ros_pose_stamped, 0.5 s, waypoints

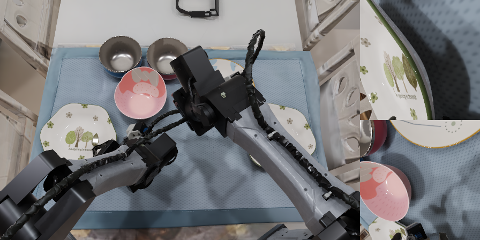R 304 -40 178, 37 19 -91, -73 -54 -41, 31. L 241 173 34, 45 62 -65, -38 -52 -76, 38. Camera -1 0 850, 38 -3 -92, -1 -100 3
right_pose: {position: {x: 0.3038, y: -0.0396, z: 0.1776}, orientation: {x: -0.870, y: 0.444, z: -0.125, w: 0.174}}
right_gripper: {position: 0.0311}
left_pose: {position: {x: 0.2411, y: 0.1733, z: 0.0344}, orientation: {x: -0.863, y: 0.278, z: -0.129, w: 0.401}}
left_gripper: {position: 0.0377}

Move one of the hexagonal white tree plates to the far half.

right_pose: {position: {x: 0.3036, y: -0.0397, z: 0.1776}, orientation: {x: -0.870, y: 0.444, z: -0.125, w: 0.173}}
right_gripper: {position: 0.0302}
left_pose: {position: {x: 0.2438, y: 0.1715, z: 0.0335}, orientation: {x: -0.864, y: 0.276, z: -0.135, w: 0.398}}
left_gripper: {position: 0.0381}
